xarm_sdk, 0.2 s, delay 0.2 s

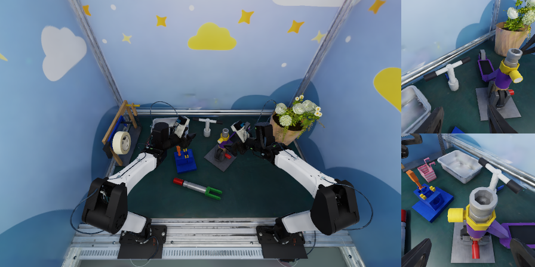R 370 -104 218, 56 65 -51, 75 -66 -2, 91. L 400 104 249, 70 -66 -28, -69 -73 0, 54. Camera -142 54 870, 65 0 -76, 0 -100 0
right.set_servo_cartesian([370.0, -103.5, 218.0, -177.7, -59.5, 46.4])
right.set_gripper_position(827)
left.set_servo_cartesian([399.7, 103.7, 249.3, -179.2, -73.9, -44.2])
left.set_gripper_position(489)

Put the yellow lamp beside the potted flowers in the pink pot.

right.set_servo_cartesian([378.9, -96.9, 221.9, -178.8, -60.2, 47.4])
right.set_gripper_position(830)
left.set_gripper_position(499)
